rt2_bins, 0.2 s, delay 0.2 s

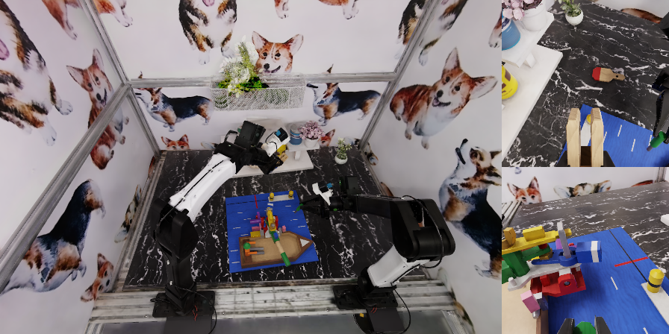R 292 -134 135, 11 97 -22, 98 -14 -12, 12. L 385 -34 293, 36 -71 -61, -88 -47 1, 19. Camera -145 74 863, 66 -1 -75, -3 -100 -2

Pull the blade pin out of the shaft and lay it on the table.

0 128 128 128 128 128 128 255 135 128 112 141 141 153 255
